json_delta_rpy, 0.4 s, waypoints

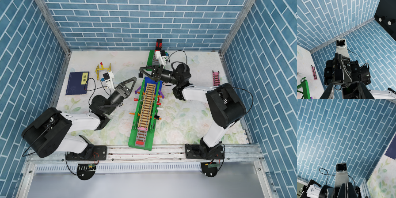R 331 21 289, 20 97 16, 40 7 -91, 4. L 274 61 280, 68 -67 29, -47 -10 87, 36. Camera -171 13 890, 49 -3 -87, -1 -100 2

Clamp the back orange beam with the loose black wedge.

{"right": {"position": {"x": -0.6, "y": -4.5, "z": 17.1}, "rotation": {"roll": 1.9, "pitch": -3.8, "yaw": -0.5}, "grip": 0.00}, "left": {"position": {"x": -0.8, "y": 0.5, "z": 1.0}, "rotation": {"roll": -0.1, "pitch": -0.1, "yaw": 1.0}, "grip": 0.40}}
